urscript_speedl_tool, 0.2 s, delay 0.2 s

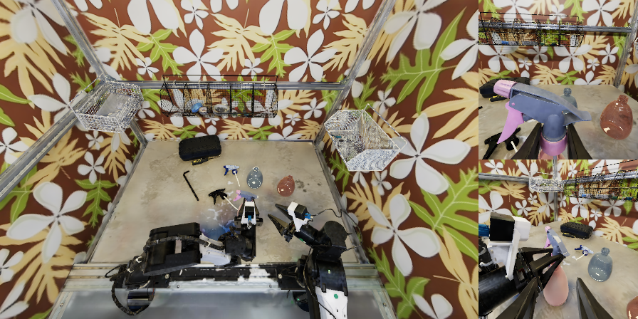R 128 572 222, -77 9 64, 64 1 77, 44. L 42 614 283, 6 -8 100, 100 1 -6, 29. Camera 797, 0 78 62, 100 -1 0

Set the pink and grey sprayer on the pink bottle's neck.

speedl(in_tool([0.000, 0.000, 0.000, 0.00, 0.00, 0.00]), a=5) # right
rq_move(137) # right
speedl(in_tool([-0.004, -0.003, -0.001, 0.00, 0.00, 0.00]), a=5) # left
rq_move(255) # left
